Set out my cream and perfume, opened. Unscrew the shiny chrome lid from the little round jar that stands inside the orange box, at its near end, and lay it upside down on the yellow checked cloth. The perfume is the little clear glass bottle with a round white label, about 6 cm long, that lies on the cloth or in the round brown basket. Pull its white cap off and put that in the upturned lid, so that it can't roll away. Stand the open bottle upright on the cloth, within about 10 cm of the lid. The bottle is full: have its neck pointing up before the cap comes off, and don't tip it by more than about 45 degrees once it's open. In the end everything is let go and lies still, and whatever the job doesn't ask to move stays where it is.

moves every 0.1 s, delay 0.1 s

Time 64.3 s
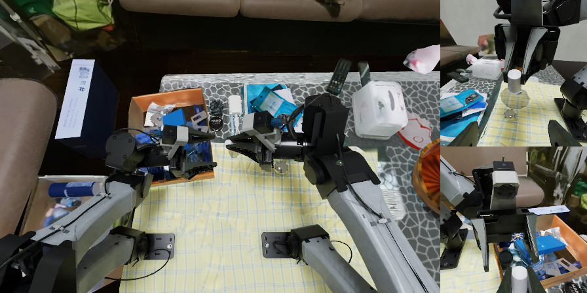C569 R503607292404524514514499599015 L497616292600497506506495400069

R499503489498496503490 L500508496
R499503489498496503490 L500508496
R499503489498496503490 L501508496
R499503490498496503490 L501508496
R499503490498496503490 L500508496
R498503490498496502490 L500508496
R498503490498496502490 L500508496
R498503490498496502490 L500508496
R498503490498496503490 L500508496
R498503490497496503490 L501506497
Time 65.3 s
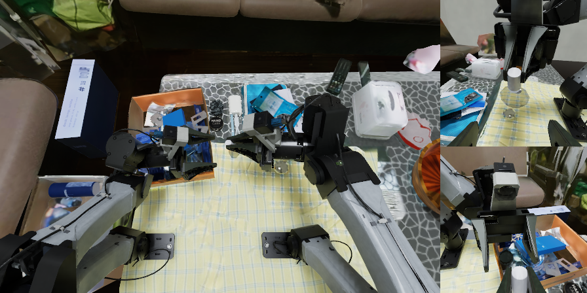C569 R503607292404523514514499599015 L497617291600497506506494400069

R498503490497496502490 L501504498
R498504489497496502490 L501502498
R499503490497496502490 L501502499
R498503490498496503490 L501502499
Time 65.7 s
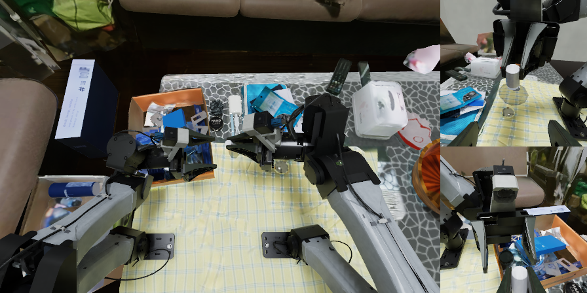C569 R503608292404524514514500599015 L497618291600498506506493400069

R498502490498496503490
R498503490498496503490
R498504490497496502490
R498504490497496502490
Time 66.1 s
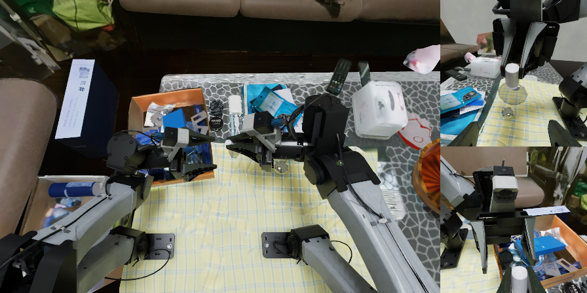C569 R503607292404523514514499599015 L497618291600498506506493400069

R498503490497496502490
R498503490497496503490
R498503490498496503490
R498503490498496503490
R499504490497496502490
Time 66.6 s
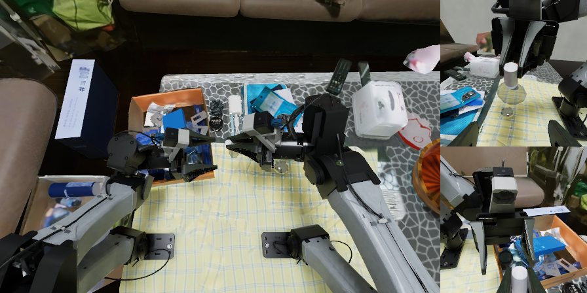C569 R503607292404523514514499599015 L498618290600498506505493400069

R499504489497496502490
R498503490497496502490
R498502490498496503490
R498502490498496503490
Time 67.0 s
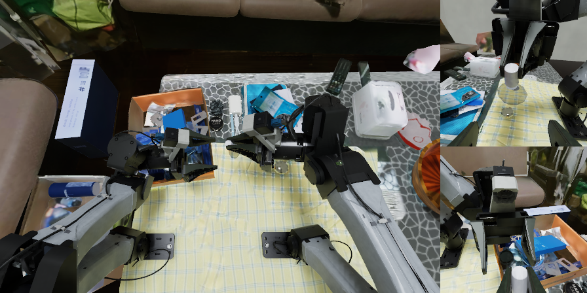C569 R503608292404523514514499599015 L498618290600498506505493400069

R498503490498496503490 L504499500501503500500
R498503490497496503490 L508499499502506499500
R498503490497496503490 L517497499504511499500
R498504490497496502490 L523494499506516499500
R498503490497496502490 L525490500505513499500
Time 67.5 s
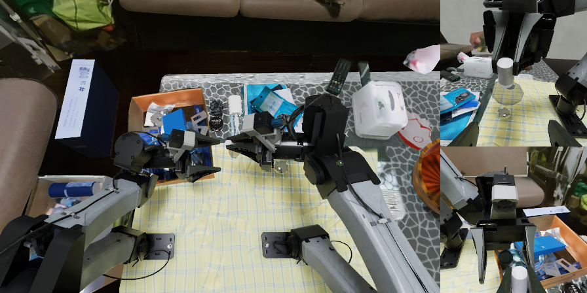C569 R503607292404523514514499599015 L501620290600498498498494400069

R498503490497496503490 L523489500504508499500
R498503490497496503490 L517490500503503499500
R498503490497496503490 L513490504504500499500
R499503490497497502490 L508490505504499498500
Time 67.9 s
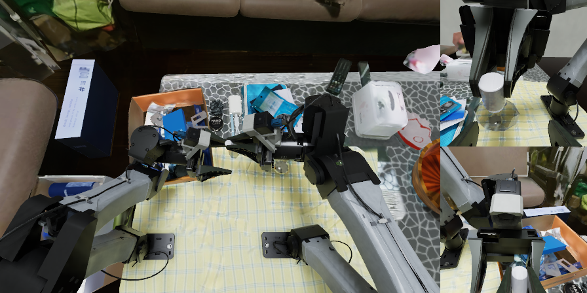C569 R503607292404523514514499599015 L508620288599498488488494401069

R499504490497497502490 L505490506505499498500
R499503491497497502490 L503490506504499498500
R499504491497497502490 L503490506504499498500
R499504491497497502490 L503490506504499499500
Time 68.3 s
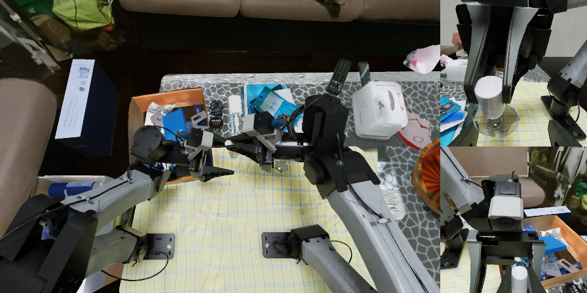C569 R503607292404523513514499599015 L509620288599498488488495401069

R499503491497497502490 L503491506504499499500
R499503491497497502490 L503489506504499498500
R499504491497497502490 L502487506505499497500
R499504491497497502490 L502488506505499498500
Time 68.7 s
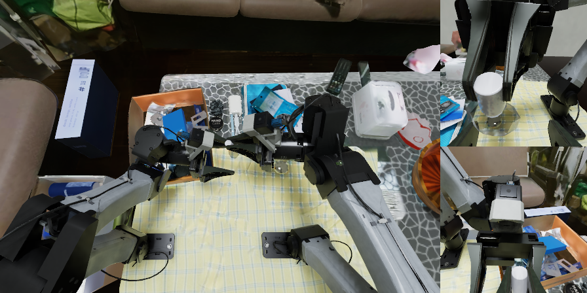C569 R503607292404523513514499599015 L509620287599498488488495401069

R499504491497497502490 L502490506503499499500
R499504491497497502490 L502490506
R499503491497497502490 L502488506504499498500
R499503491497497502490 L502487506504499498500
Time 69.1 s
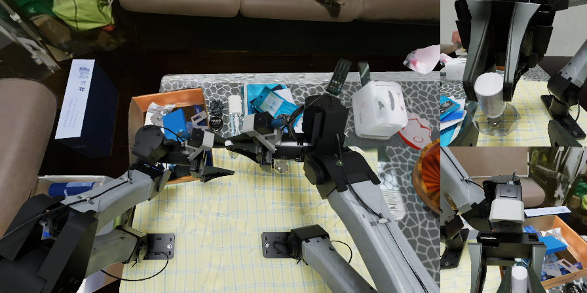C569 R503608292404523513513499599015 L509621287599499488488494401069

R499502493498497502490 L502487506504499498500
R499502494498498502490 L502487506504499498500
R499502494 L502487506504499498500
R499501495 L502487506504499498500
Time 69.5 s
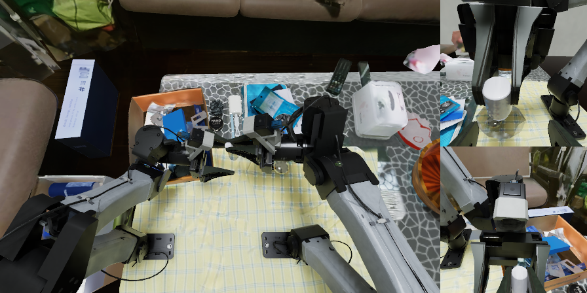C569 R503608291403522512512501599015 L509621287599499488488495401069

R499500495 L502487506504499498500
R499500495 L501490505503499498500
R499500495 L501494503
R499500495 L500496502
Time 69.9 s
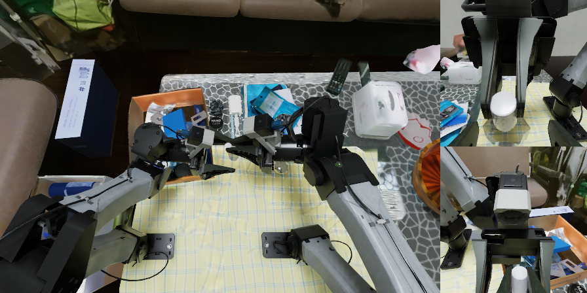C569 R503608291403522512512501599015 L509618288599498488488498401069

R499500496 L500497502
R499500496 L500498502
R499500497 L500497502
R499501498 L500498502
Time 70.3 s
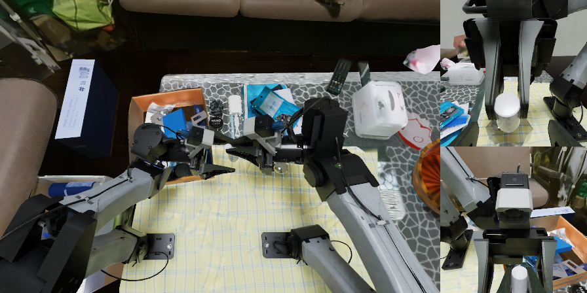C569 R503608290403522511512502599015 L509618288599498488488498401069

L500498502
L500498502
R499500498 L500498502500499500460
L500498502500499500460
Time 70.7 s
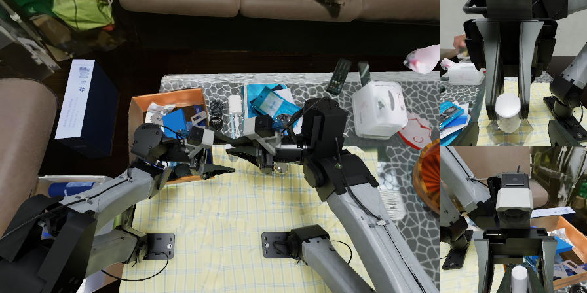C569 R503608290403521511512502599015 L509618288599498488488498401058

L500498502500499500460
L500498500501501500466
L500498500501501500467
L500498500501501500467
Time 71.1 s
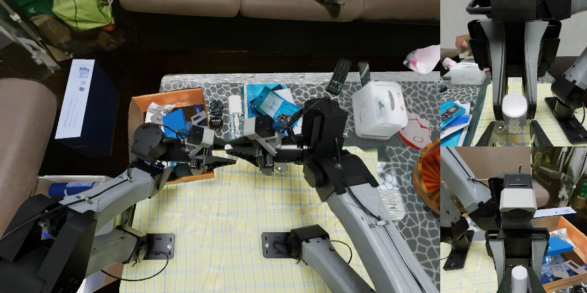C569 R503608290403521511511502599015 L509618289599498490490498401034

L500498500
L500498500
L500498499
L500498499
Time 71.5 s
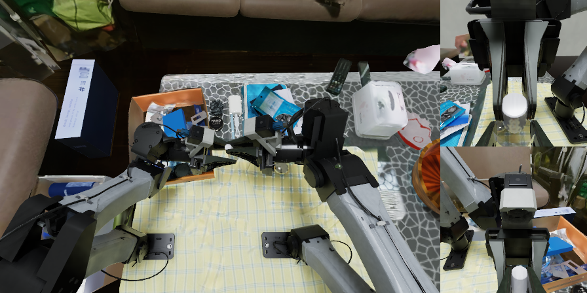C569 R503608290403521511511502599015 L509618289599498489489498401034

hold
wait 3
R501496498501499500490 L499499499500500500490
R501492496502498501490 L499500499499500500490
R502485493504496503490 L498502498498501500490
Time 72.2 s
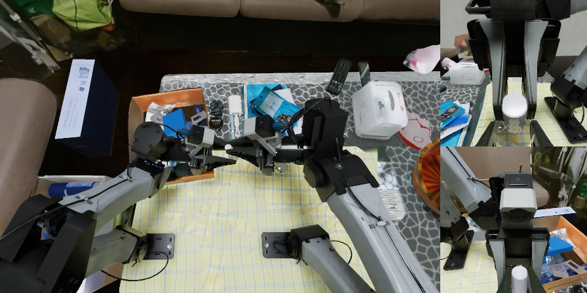C569 R503608290403521510511503599015 L509618289599498488488498401034

R502478491506495504490 L497504499496500501490
R502472490507494505490 L496507499494500502490
R502466489509493505490 L495510499493499502490
R501459488511492507490 L494512500491499503490
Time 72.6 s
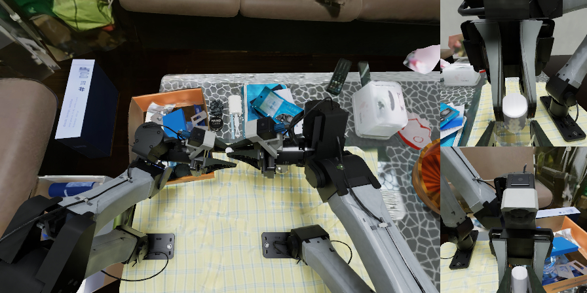C569 R504608288402521508509504600015 L510618287599498484484499401034

R501454488513491508490 L494517501489499504490
R501450487514490510490 L494521501487499505490
R500446485515489511490 L493525500485499506490
R500442482516488512490 L493529499483499506490
